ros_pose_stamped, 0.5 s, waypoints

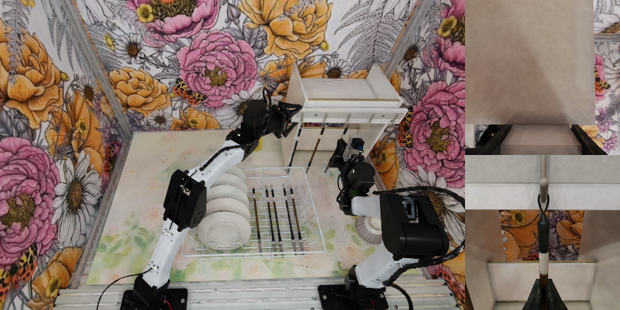R 453 -339 230, 99 -5 14, -5 -100 0, 6. L 492 -166 333, 44 -90 -1, 1 -1 100, 59. Camera -137 63 868, 65 -1 -76, -2 -100 -1
right_pose: {position: {x: 0.4533, y: -0.3394, z: 0.2298}, orientation: {x: 0.657, y: -0.015, z: 0.753, w: 0.018}}
right_gripper: {position: 0.0063}
left_pose: {position: {x: 0.4925, y: -0.1661, z: 0.3325}, orientation: {x: 0.693, y: 0.165, z: 0.157, w: 0.684}}
left_gripper: {position: 0.0593}

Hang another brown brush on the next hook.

right_pose: {position: {x: 0.4533, y: -0.3394, z: 0.2338}, orientation: {x: 0.656, y: -0.018, z: 0.754, w: 0.020}}
right_gripper: {position: 0.0188}
left_pose: {position: {x: 0.4922, y: -0.1658, z: 0.3326}, orientation: {x: 0.697, y: 0.166, z: 0.155, w: 0.680}}
left_gripper: {position: 0.0468}
